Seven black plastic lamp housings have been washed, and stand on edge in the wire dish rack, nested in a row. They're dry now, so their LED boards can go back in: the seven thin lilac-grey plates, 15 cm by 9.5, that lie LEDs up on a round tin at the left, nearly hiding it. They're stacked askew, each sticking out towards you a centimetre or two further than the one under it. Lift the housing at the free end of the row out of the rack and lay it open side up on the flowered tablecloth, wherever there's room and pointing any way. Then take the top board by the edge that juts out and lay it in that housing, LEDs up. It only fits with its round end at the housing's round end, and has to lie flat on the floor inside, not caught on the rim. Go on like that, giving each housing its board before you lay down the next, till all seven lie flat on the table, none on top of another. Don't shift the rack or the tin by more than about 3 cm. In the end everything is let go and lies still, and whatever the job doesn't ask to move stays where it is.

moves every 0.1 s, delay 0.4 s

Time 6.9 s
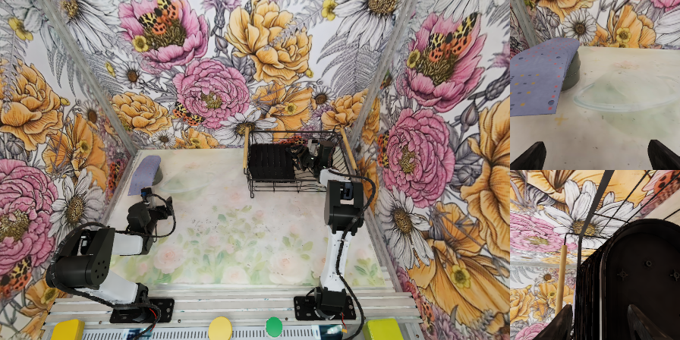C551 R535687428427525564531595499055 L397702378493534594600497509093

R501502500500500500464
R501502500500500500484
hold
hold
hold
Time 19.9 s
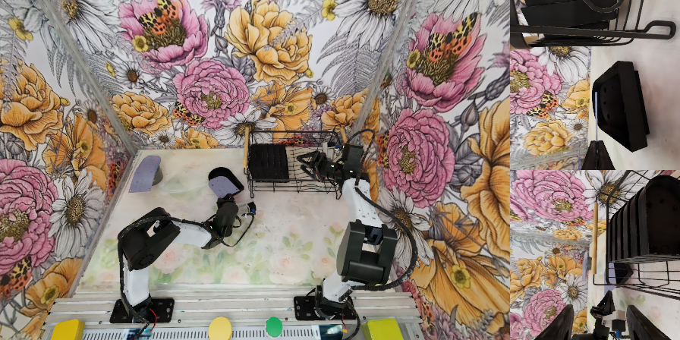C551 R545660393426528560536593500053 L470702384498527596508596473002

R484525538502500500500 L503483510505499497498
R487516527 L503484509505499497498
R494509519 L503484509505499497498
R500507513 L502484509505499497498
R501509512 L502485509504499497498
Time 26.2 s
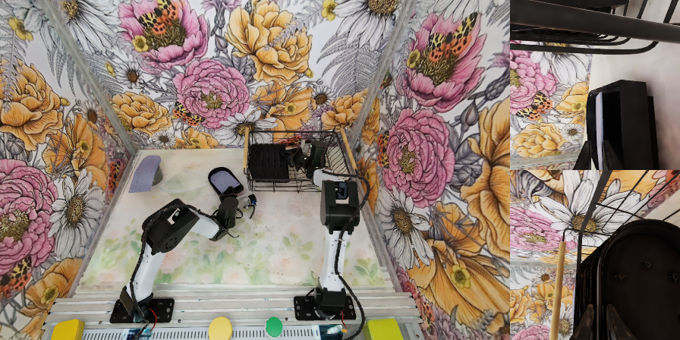C551 R527687429427525564532595500004 L471709397497521598514597480009

R499501498 L501500489498499500500
R500501498 L503497479497498498500
R499501498 L506492475497497496500
R499501498 L508487473498498495500
R499501498 L505485480499498495500
R499501498 L499485488500497496500
R499501498 L495489492500497498500
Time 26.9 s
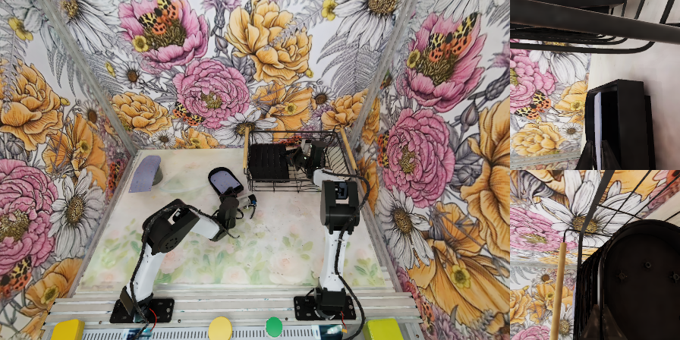C551 R528687429428525564532595500004 L471710394496522597516596479009

R499501498 L493492494
R500501498 L494491494
R500501498 L495491494
R500501498 L495491494
R499501498 L495490494
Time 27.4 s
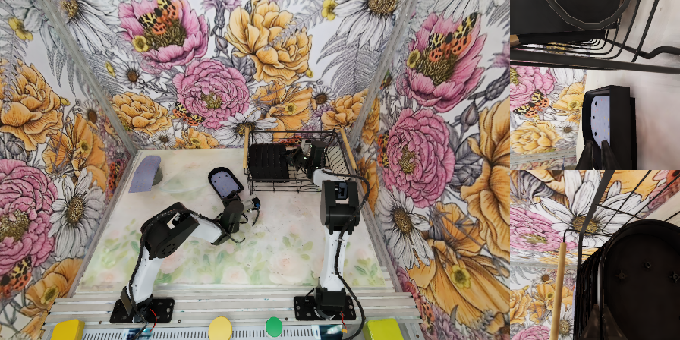C551 R528687429428525564532595500004 L475709390496523597520596478009

R499501498 L495491494
R499501498 L496490494
L495490494
L496490494
L496490494
R510487498503499500497 L495484488
R519474498506498499497 L494478482499498500500
R529464499507502497497 L473475479491504501500
R537455500508506495497 L454475477484510503500
R534437495509515491497 L434484475476515502523
R527418490512522488497 L423496476471518501523
R526403483514530484497 L425511470468520498529
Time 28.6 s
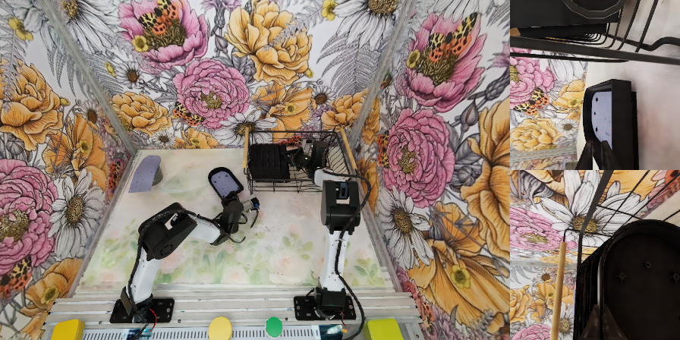C551 R531687429428525564532595499004 L473706388496525597519595476009

R529401478513535483497 L433522461466523495517
R532420470506540485497 L440524455468522489516
R537442463499543487497 L444522452470521484508
R541474451489544489497 L446509454477518479504
R544493442483544489497 L449498458483517476500
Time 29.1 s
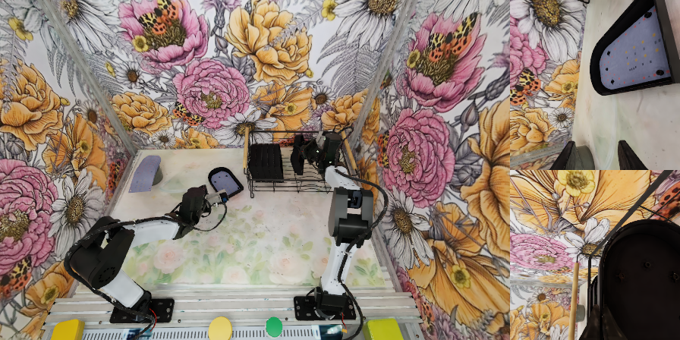C551 R543662425451526583544590498004 L439696383508549587520584450047

R544514432477542489497 L453494460489514472500
R544527424474541488497 L456491463494512469500
R542542418470538488497 L456483469503510469500
R541552415467536489497 L455479475510508470500
R539559414466533489497 L455479483519509477500
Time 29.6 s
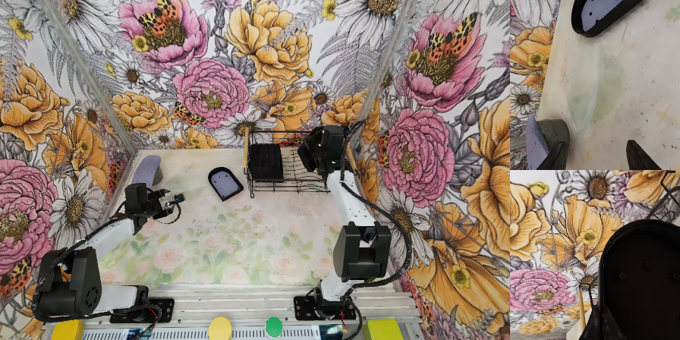C551 R554646408498537593551580469004 L405697373527564572536563431055

R537562413465531489497 L457477491527510484500
R534562412465528488497 L476485496527512492500
R532558412465526487497 L492492500526513498500
R530557411464524486497 L503495504523512505500
R529556410463523485497 L504500505520510508500
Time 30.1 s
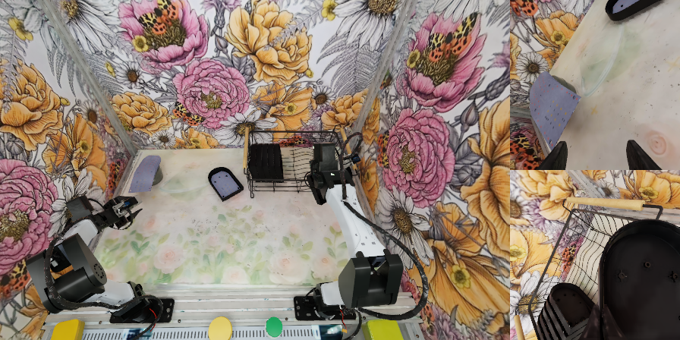C551 R565665379535567565539552424004 L376693366539545580557556440055

R526550416465520485497 L507506506516508510500
R524545422467518484497 L509509509514507511500
R519537438474514486497 L514510507511507509500
R517531450480511487497 L517509506509507507500
R513526467487507490497 L516506502506506504500
